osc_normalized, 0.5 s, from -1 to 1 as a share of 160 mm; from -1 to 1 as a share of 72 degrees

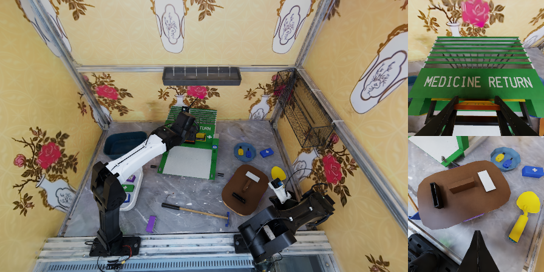R 149 -375 121, 57 34 -75, 52 -86 0, 0. L 453 2 249, 78 -12 -61, -16 -99 -1, 60. Camera -130 -64 895, 64 -2 -77, -2 -100 1

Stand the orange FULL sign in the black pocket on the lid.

[0.000, 0.000, 0.000, 0.000, 0.000, 0.000, 1.00, -0.086, -0.020, 0.380, -0.008, -0.033, -0.011, -0.07]
